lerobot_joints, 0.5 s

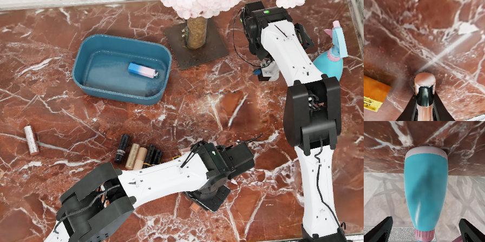R joints 9 137 121 -82 54 -80, 456 -371 116, 4 -81 -58, 100 5 -1, 87. L joints -66 126 94 -60 0 -25, 162 -70 15, -1 2 -100, -67 -75 -1, 21. Camera -128 3 1149, 40 -3 -92, -9 -100 0
{"right_j1.pos": 9.0, "right_j2.pos": 137.0, "right_j3.pos": 120.5, "right_j4.pos": -82.0, "right_j5.pos": 54.3, "right_j6.pos": -79.8, "right_grip.pos": 91, "left_j1.pos": -66.1, "left_j2.pos": 125.9, "left_j3.pos": 94.3, "left_j4.pos": -60.0, "left_j5.pos": 0.3, "left_j6.pos": -24.7, "left_grip.pos": 22}

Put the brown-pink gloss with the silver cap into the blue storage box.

{"right_j1.pos": 9.0, "right_j2.pos": 137.0, "right_j3.pos": 120.5, "right_j4.pos": -82.0, "right_j5.pos": 54.3, "right_j6.pos": -79.8, "right_grip.pos": 92, "left_j1.pos": -65.5, "left_j2.pos": 122.5, "left_j3.pos": 104.3, "left_j4.pos": -72.8, "left_j5.pos": -0.6, "left_j6.pos": -21.4, "left_grip.pos": 0}
